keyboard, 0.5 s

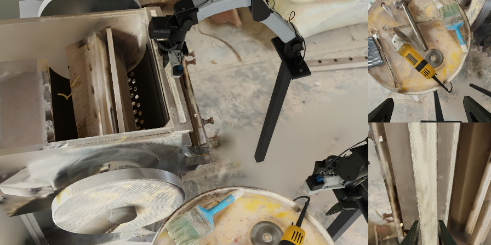R -58 1311 1043, -24 97 -9, -95 -26 -20, 26. L 356 1112 451, -47 87 -17, -30 3 95, 92. Camera 1433, 0 85 52, 100 0 0

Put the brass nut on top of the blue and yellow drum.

R> a2 s1 z13
